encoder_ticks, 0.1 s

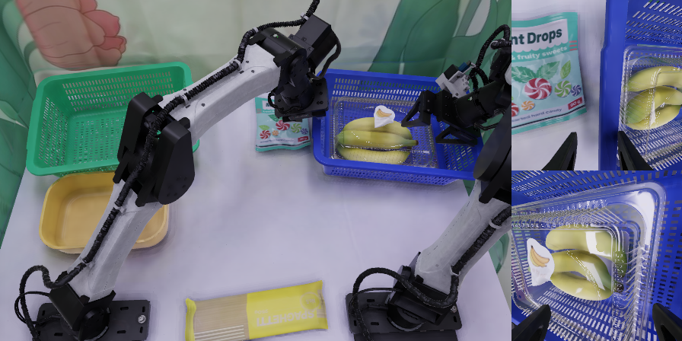R joints -29 108 82 -66 -29 -19, 341 -373 104, 21 43 -88, -13 -88 -46, 93. L joints -46 140 134 -61 6 -43, 381 -139 110, 20 -35 -91, -10 -94 34, 39. Camera -128 -9 768, 50 -2 -87, -3 -100 0
1721,3277,2984,1302,1720,1836,93,1524,3639,3573,1353,2116,1555,39

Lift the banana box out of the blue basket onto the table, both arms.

1726,3263,2948,1359,1718,1855,94,1524,3662,3491,1454,2165,1546,40
